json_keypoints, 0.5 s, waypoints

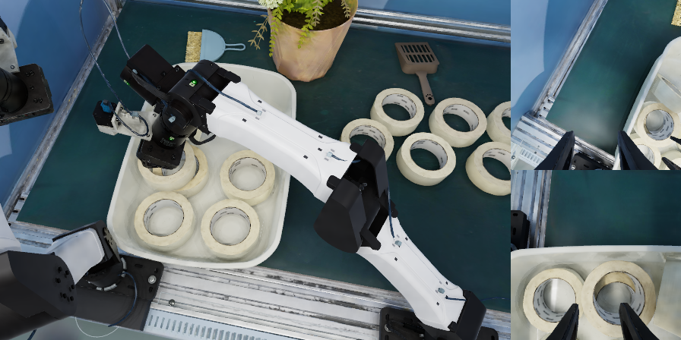R 197 253 150, -3 52 -85, 100 5 0, 37. L 189 420 262, 43 23 -87, 49 -87 1, 42. Camera -117 -1 746, 47 9 -88, 19 -98 0
{"right": {"points": [200.1, 191.0, 252.1, 168.3, 251.8, 149.7, 225.0, 255.0, 149.7]}, "left": {"points": [137.2, 392.5, 366.3, 203.9, 393.0, 261.9, 173.7, 447.3, 261.3]}}

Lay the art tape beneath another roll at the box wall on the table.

{"right": {"points": [192.1, 198.6, 238.0, 158.5, 258.5, 135.4, 216.4, 261.9, 134.9]}, "left": {"points": [137.1, 392.5, 366.2, 203.8, 392.9, 261.8, 173.8, 447.0, 261.2]}}
